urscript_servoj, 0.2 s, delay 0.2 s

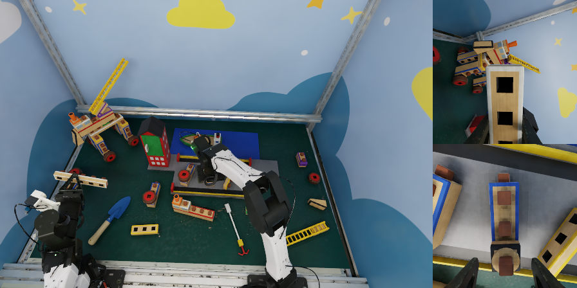R joints 36 118 93 -53 6 24, 373 -65 63, 24 3 -97, 19 -98 2, 57. L joints 20 21 7 16 8 -76, 258 376 216, 98 22 4, 2 -26 97, 31. Camera -115 -76 901, 62 -1 -78, 3 -100 3
servoj([0.6276, 2.0589, 1.6309, -0.9265, 0.1071, 0.4114]) # right
rq_move(97) # right
servoj([0.3460, 0.3671, 0.1192, 0.2865, 0.1423, -1.3227]) # left
rq_move(169) # left

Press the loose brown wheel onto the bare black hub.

servoj([0.6079, 1.9887, 1.6379, -1.0054, 0.1082, 0.3523]) # right
rq_move(28) # right
rq_move(255) # left
